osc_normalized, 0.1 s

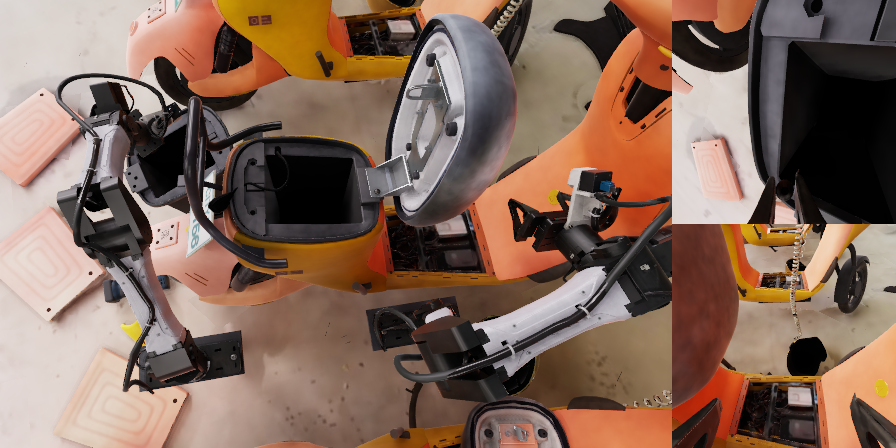R 191 -432 737, 84 0 -55, -2 -100 -3, 92. L 589 338 412, 44 -6 -90, -80 -48 -36, 12. Camera 51 2 1321, 24 -11 -96, -15 -98 8

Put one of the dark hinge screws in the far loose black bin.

[0.000, 0.000, 0.000, 0.000, 0.000, 0.000, -1.00, -0.005, -0.001, -0.111, -0.002, 0.005, -0.006, 0.88]
